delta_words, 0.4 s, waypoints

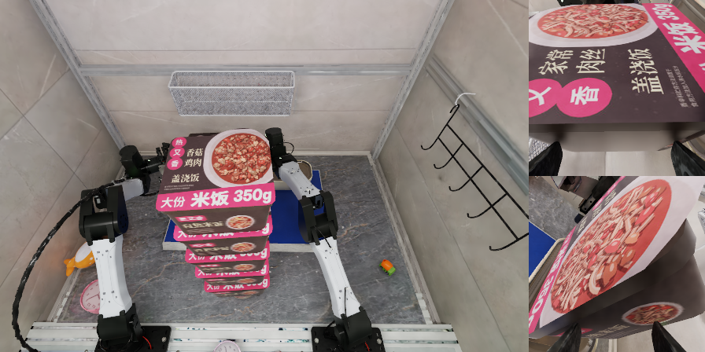R -121 701 693, -96 19 22, 1 -74 67, 58. L -307 703 691, 90 -1 43, -1 100 4, 88. Camera 875, 0 77 64, 100 0 0

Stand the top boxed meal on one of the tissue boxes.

R right 4 down 4 near 5 ccw 3 tipleft 1 close 1 L left 8 down 8 near 3 tipnear 1 close 1
